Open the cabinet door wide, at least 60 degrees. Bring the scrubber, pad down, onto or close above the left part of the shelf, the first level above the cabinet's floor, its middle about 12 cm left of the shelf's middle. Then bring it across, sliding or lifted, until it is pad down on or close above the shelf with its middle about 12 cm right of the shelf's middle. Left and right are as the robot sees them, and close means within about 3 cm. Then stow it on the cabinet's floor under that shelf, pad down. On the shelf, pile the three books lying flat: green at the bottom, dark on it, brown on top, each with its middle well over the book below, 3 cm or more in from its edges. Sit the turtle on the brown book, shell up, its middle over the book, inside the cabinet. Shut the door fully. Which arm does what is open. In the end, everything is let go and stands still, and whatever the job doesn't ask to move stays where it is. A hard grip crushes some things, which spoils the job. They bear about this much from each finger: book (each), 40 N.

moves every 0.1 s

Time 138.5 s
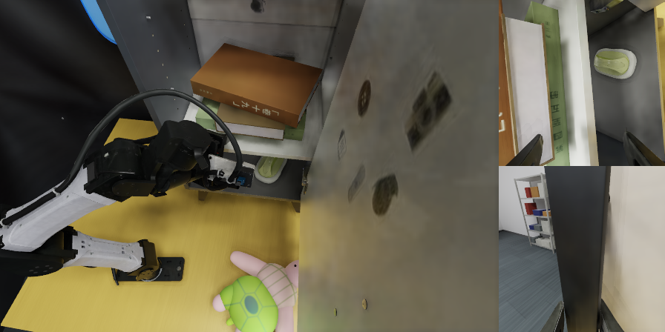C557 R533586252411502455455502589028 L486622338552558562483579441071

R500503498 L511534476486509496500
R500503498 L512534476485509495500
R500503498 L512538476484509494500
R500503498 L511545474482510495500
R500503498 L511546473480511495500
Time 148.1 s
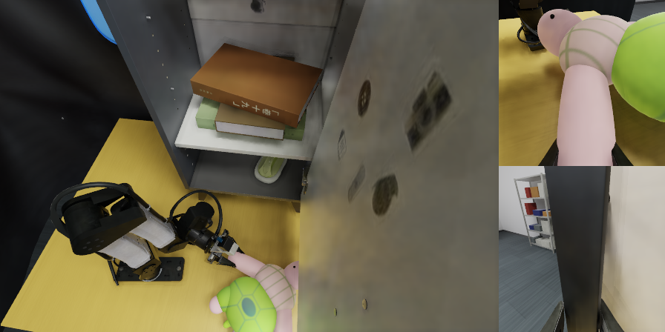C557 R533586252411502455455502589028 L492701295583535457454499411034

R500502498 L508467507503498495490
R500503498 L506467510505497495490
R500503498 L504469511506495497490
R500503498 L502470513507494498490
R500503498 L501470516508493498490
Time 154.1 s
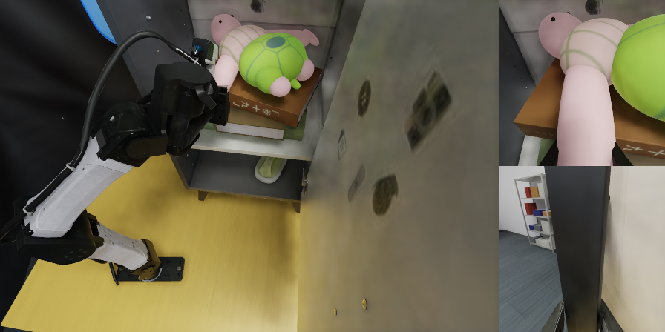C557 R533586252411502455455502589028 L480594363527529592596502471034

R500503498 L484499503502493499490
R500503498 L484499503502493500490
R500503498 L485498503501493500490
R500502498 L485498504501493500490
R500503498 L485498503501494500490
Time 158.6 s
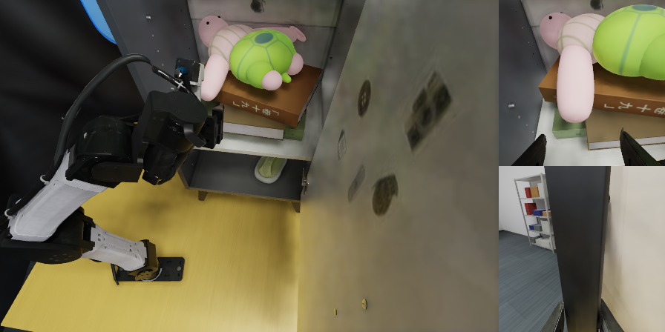C557 R533586252411502455455502589028 L475593348522529593597505475065

R500503498 L490493494501497496500
R500502498 L491493496501497496500
R500503498 L492494499502497496500
R500502498 L494497499502497497500
R500502498 L495498499501497498500
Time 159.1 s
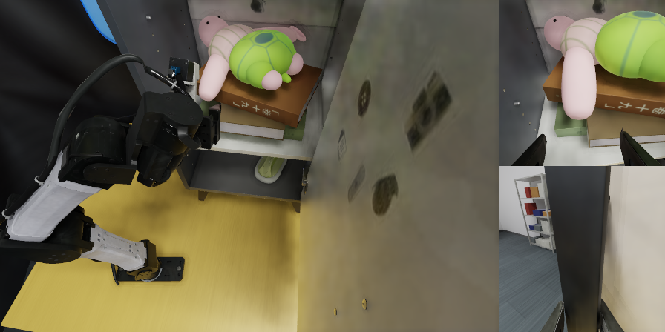C557 R533586252411502455455502589028 L474592347522528593597503476065

R500502498 L495499499
R500502498 L496499500
R500502498 L497499500
R500502498 L498499500
R500503498
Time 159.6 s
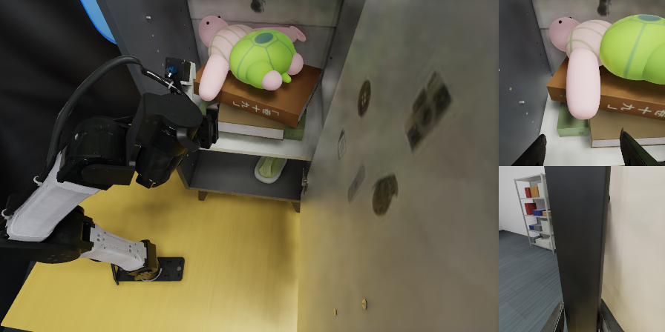C557 R533586252411502455455502589028 L473591347520527594598502478065

R500502498
R500502498
R500502498
R498503498 L490507490497503498500
R495503497502501500490 L480513481494506495500
R495503498 L482511482495505494500
R494503497502502500490 L481514484492505492500
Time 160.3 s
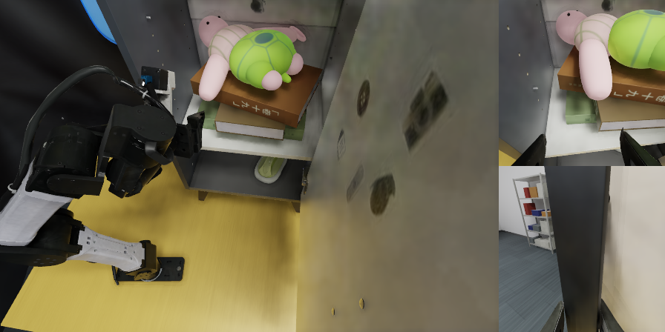C557 R532586252410502455455502590028 L465593342525529592597497475065

R493503496 L482523485490506495500
R493504496502502500490 L483527484489507496500
R489504496503503500490 L478523487489505495500
R486504495503504500490 L473520491489503494500
R483505495503505499490 L470521494489502495500
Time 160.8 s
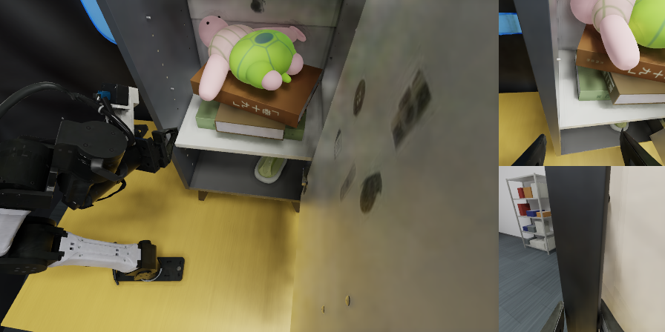C557 R528586253409502459459502591028 L451599336532536588595485472065

R488505494503503499490 L481517497492502497500
R483505494503504499490 L484519494492502499500
R477505495503506499490 L481521493492502501500
R471506496504508499490 L471521491492500500500
R465506499504510498490 L472520487493500500500
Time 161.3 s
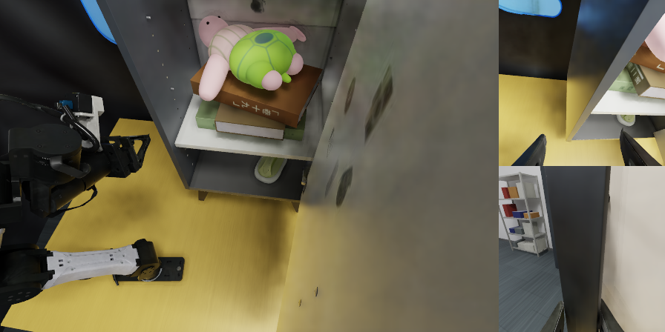C557 R520586254405502469469502595028 L436604334529540587595476480065

R459506501504511498490 L480520484494503501500
R460506502503511498490 L487519487494503502500
R460505505503512498490 L489516489495501501500
R460505508503513498490 L490514490496500501500
R460505510503514498490 L491512490497499500500
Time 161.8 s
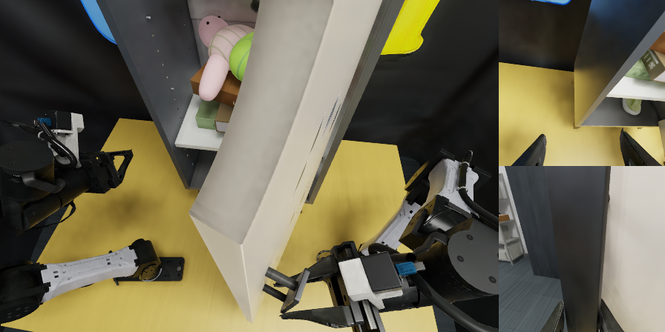C557 R504586259401502489489502599028 L428609328528544585595474482065

R460504513503515498490 L494511491497499500500
R460504515503516498490 L499511491497501501500
R463503515502515498490 L503509493497503502500
R464503518502516498490 L506507496498504502500
R464502520502517498490 L507505498499505502500
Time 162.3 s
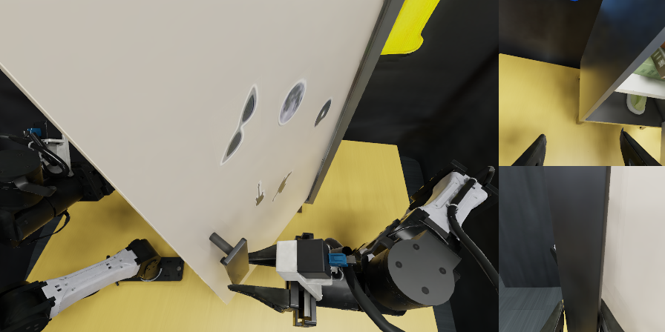C557 R489586267401502511511502599029 L425611325525545586595473487065

R467502519502516498490 L506505499499504502500
R468502522502517498490 L505504500499503502500
R468501524502517498490 L505504501499503502500
R471500523502516499490 L505504501
R473500526502517499490 L504503501
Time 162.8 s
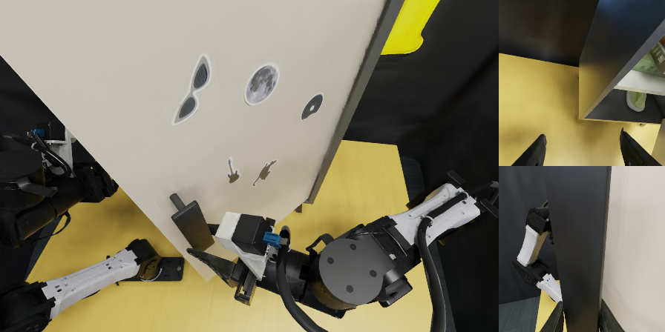C557 R476586279406502535535502594029 L426612325526546585595474485065

R475500529502518499490 L503501501
R478499527501516499490
R480499530501517499490
R479501531501518498490
R482501529501517498490
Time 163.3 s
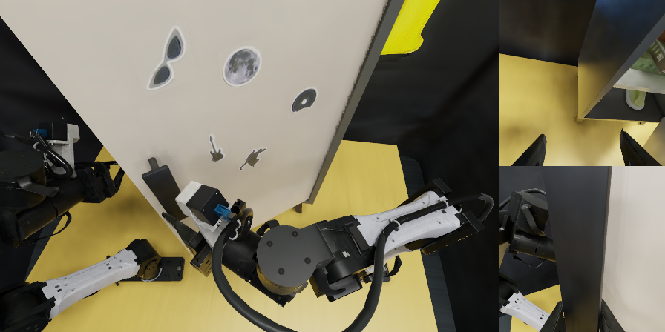C557 R466586292417502555555502583029 L426612325527546584595474484065

R484501533501518498490
R486501536501519498490
R488501534501519498490
R489501537501520498490
R487501543501521498490
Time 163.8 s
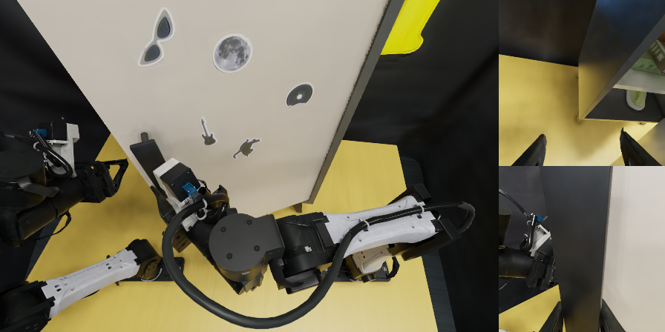C557 R461586303430502571572502570030 L426612325527546585595475484065

R487501548501521498490
R490501548501519498490
R494500545501517498490
R494500546501518498490
R497500532501513498490
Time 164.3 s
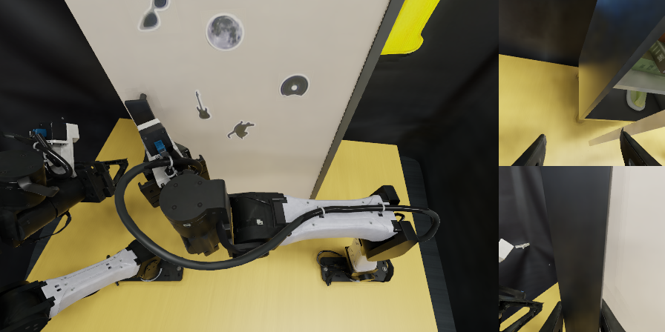C557 R455586322449502586586502551030 L426612325526546585595474484065

R499500530501512498490
R501500530500512498490
R500500532500513498490
R501500524500510498490
R502500519500508498490
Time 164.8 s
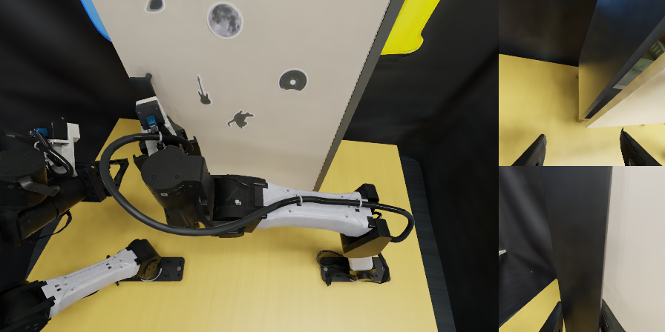C557 R454587333461502592592502539030 L426612325526546585595474484065

R503500517500507498490
R503500517500507498490
R503500515500506498490
R503500513500506498490
R503500510500504498490
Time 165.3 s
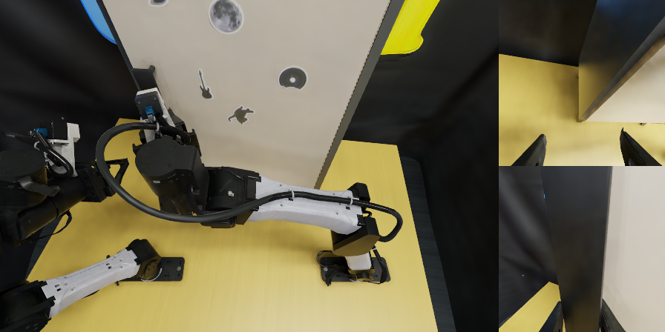C557 R454587338467502594594502533030 L426612325526546585595474484065

R503500510500504498490
R503500511500504498490
R503500513500505498490
R502500510500504498490
R502500507500503498490
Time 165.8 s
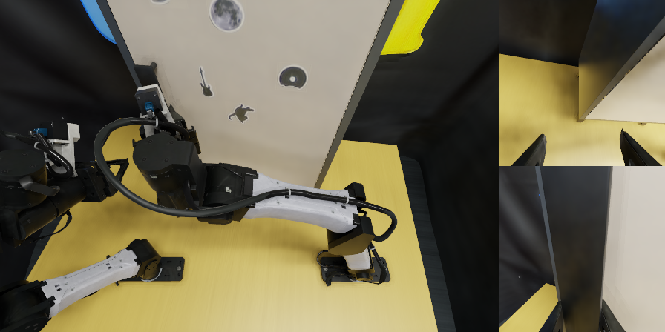C557 R455587340469502595595502530030 L426612325526547585595474484065

R502500505500503498490
R502500505500502498490
R502500505501502498490
R502500505501502498490
R502500505501502497490
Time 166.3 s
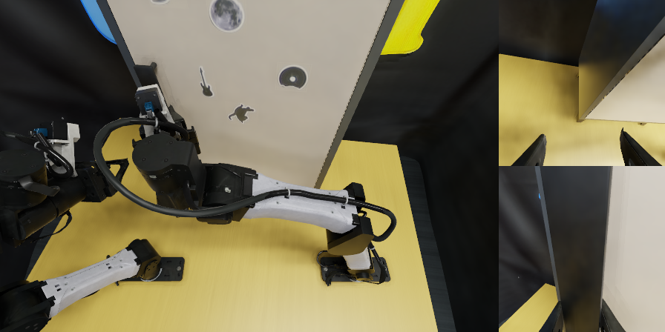C557 R455587340470502595595502530030 L426612325526547585595474484065

R502500505500502497490
R502500505500502498490
R502500505500502498525
R502500505500502498525
R501500504500502498521
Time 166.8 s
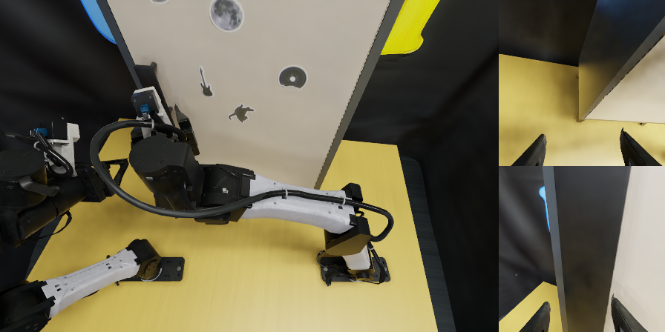C557 R453588340470503595595498530054 L426612325526546585595474484065

R504495503
R507492503500501503500
R507492502500501504500
R505495501
R504495500
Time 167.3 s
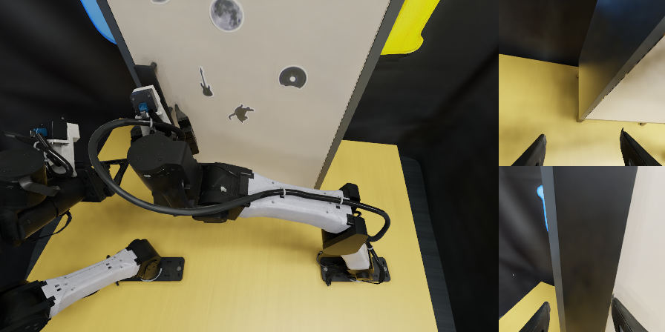C557 R454588341472503596596498528054 L426612325526546585595474484065

R507496489
R510496478
R513497472
R512495467
R512496472
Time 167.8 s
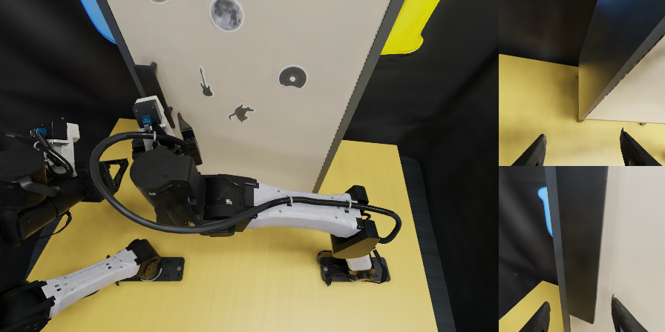C557 R456587334472502596596499528054 L426612325526546585595474484065

R510497481
R508499484
R507499485
R506499484
R506498485
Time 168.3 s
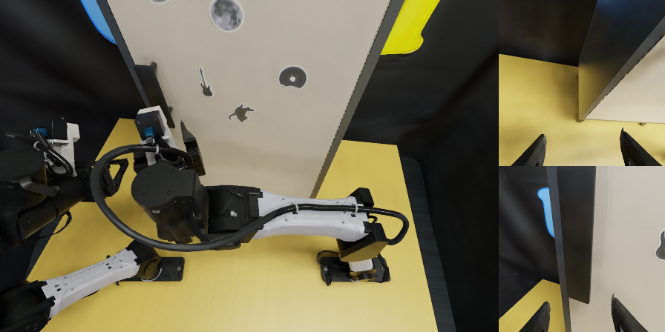C557 R458587329473502596596500527054 L426612325526546585595474484065

R506498487
R506498488
R506498487
R505498488
R504498491
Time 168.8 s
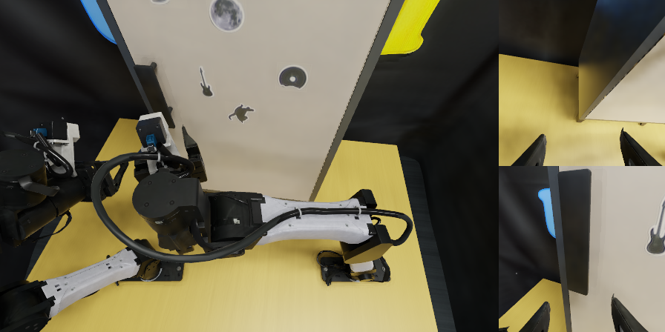C557 R460587327473502596596500527054 L426612325526546585595474484065

R504498493
R503499494
R503499494
R503499494
R502498495
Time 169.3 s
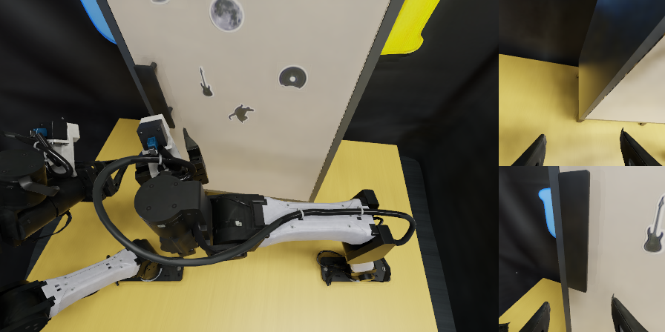C557 R460587325473502596596500527054 L426612325526546585595474484065

R501498498
hold
hold
hold
hold
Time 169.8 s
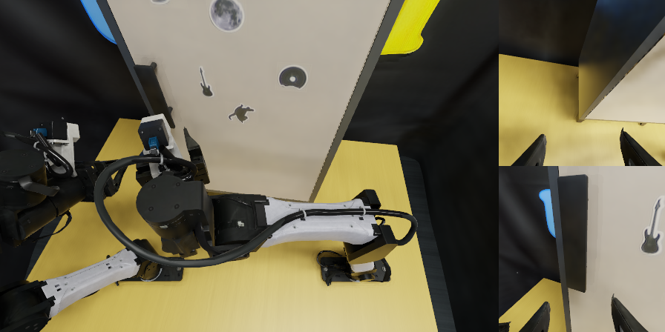C557 R461586325472502596596500528054 L426612325526546585595474484065

hold
hold
hold
hold
hold
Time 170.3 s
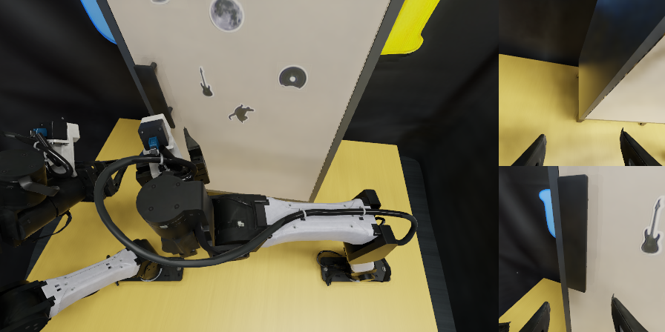C557 R461586325472502596596500528054 L426612325526546585595474484065

hold
hold
hold
hold
hold
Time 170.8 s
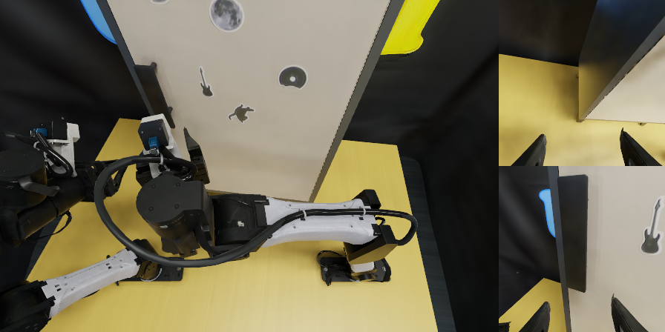C557 R461586325472502596596500528054 L426612325526546585595474484065

done
